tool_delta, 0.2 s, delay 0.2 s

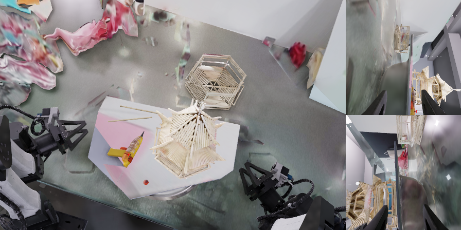R 327 763 237, -55 7 83, 2 100 -8, 48. L -192 761 348, 83 7 55, 4 -100 7, 48. Camera 859, 11 87 48, 99 -12 0

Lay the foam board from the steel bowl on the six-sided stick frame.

R493489503504493495499 L489509502496492506499
